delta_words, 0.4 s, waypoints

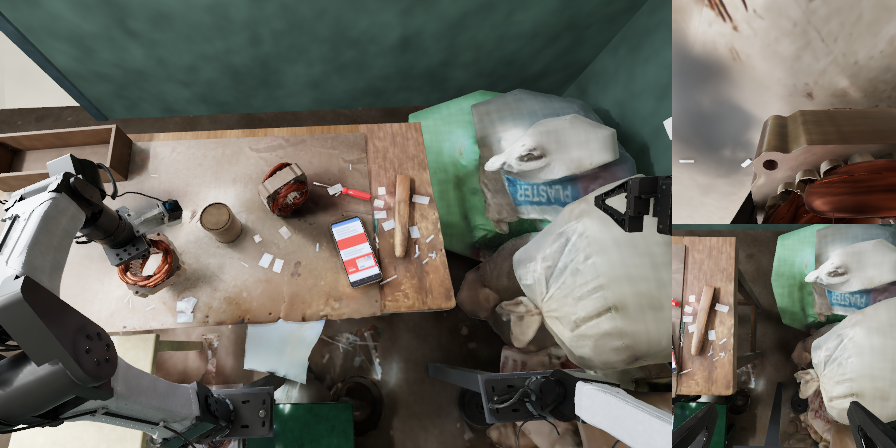R 416 406 189, -5 88 48, 100 2 7, 95. L -408 652 189, -10 100 -1, 57 4 -82, 31. Camera 727, 0 94 35, 100 0 0

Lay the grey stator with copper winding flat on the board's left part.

R right 0 L right 16 down 11 near 7 tipnear 1 cw 2 tipright 6 close 31
